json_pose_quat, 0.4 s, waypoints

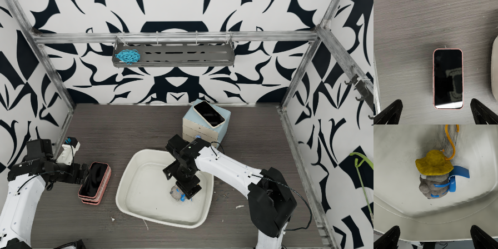R 238 -14 117, -8 28 -96, -72 -68 -14, 89. L 284 359 159, 47 -6 -88, -17 -99 -3, 90. Camera -95 -42 910, 62 -1 -78, -1 -100 0
{"right": {"position": [0.238, -0.014, 0.117], "rotation": [0.114, -0.911, 0.387, 0.090], "gripper": 0.089}, "left": {"position": [0.284, 0.359, 0.159], "rotation": [0.008, 0.967, -0.084, 0.242], "gripper": 0.090}}

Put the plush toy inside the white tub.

{"right": {"position": [0.224, -0.031, 0.167], "rotation": [0.141, -0.910, 0.381, 0.084], "gripper": 0.090}, "left": {"rotation": [0.007, 0.967, -0.084, 0.241]}}
